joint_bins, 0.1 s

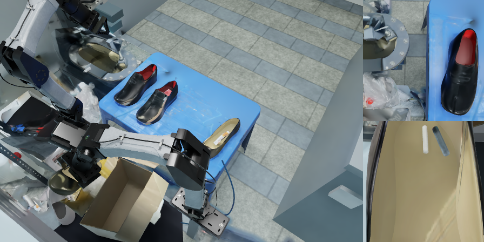R joints 109 95 81 -49 -16 116, -175 56 177, -40 32 -86, -12 -95 -30, 71. L joints 13 76 99 -84 7 10, 275 353 318, 49 -1 -87, 1 -100 2, 92. Camera -226 -368 943, 45 29 -84, 57 -82 2

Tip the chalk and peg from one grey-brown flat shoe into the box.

131 123 119 139 133 129 85 128 128 128 128 128 128 255
